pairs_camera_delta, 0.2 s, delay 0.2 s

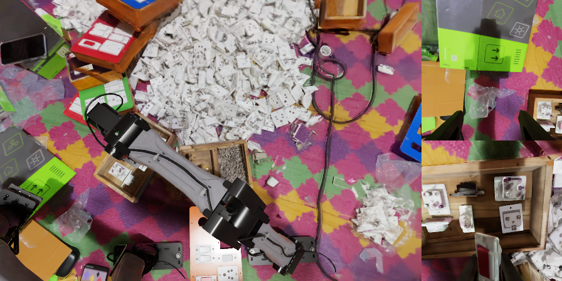R -194 24 678, -16 14 98, 57 -80 20, 25. L -440 158 545, -36 4 93, 47 -85 22, 65. Camera 769, 0 -25 -97

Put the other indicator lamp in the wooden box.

R: position x=-14 y=+12 z=+57 rotation rx=-0.3 ry=-0.3 rz=-3.6 grip=-25 | L: position x=+0 y=+0 z=+0 grip=-1
